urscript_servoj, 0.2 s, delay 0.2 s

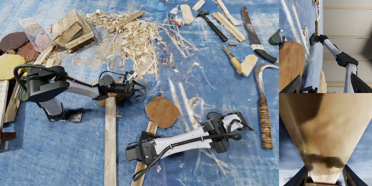R joints 108 146 128 -80 14 -57, -100 -42 14, 26 -6 -96, 25 97 1, 58. L joints -66 115 45 70 29 -91, 129 6 147, -7 -100 -1, 2 -1 100, 83. Camera -82 -3 712, 33 5 -94, 4 -100 -3
servoj([1.8795, 2.5548, 2.2357, -1.3972, 0.2467, -0.9862]) # right
rq_move(95) # right
servoj([-1.1489, 2.0151, 0.7785, 1.2169, 0.4996, -1.5811]) # left
rq_move(25) # left

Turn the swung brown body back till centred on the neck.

servoj([1.8812, 2.4751, 2.2389, -1.4752, 0.2403, -1.0308]) # right
rq_move(208) # right
rq_move(28) # left
